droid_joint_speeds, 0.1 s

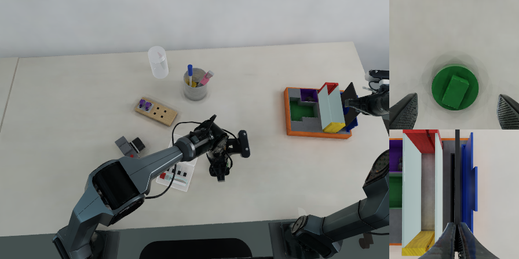R joints -38 106 -81 13 53 -37, 358 -534 146, 35 -3 -93, -13 -99 -1, 4. L joints -50 126 -93 -9 55 37, 237 -93 58, 0 -17 -98, -100 0 0, 76. Camera 10 -5 860, 39 -1 -92, -5 -100 -1

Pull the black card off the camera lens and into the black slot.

[0.01, 0.00, -0.01, 0.00, 0.00, 0.01, 1.00, 0.00, 0.00, 0.00, 0.00, 0.00, 0.00, 0.24]
